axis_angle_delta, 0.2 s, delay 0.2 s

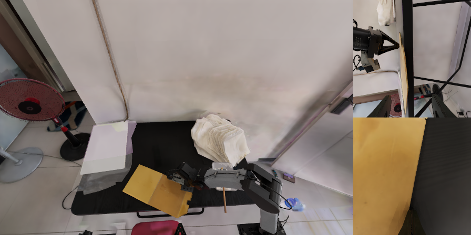R 259 -44 15, 34 29 -90, 93 -25 27, 3. L 43 -13 4, 97 -8 -21, -21 1 -98, 54. Camera -74 16 894, 69 -5 -73, -6 -100 1

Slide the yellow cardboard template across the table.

right position: -3.0 0.0 -0.6; rotation: -0.07 0.99 0.10 3.8
left gripper: 5.5
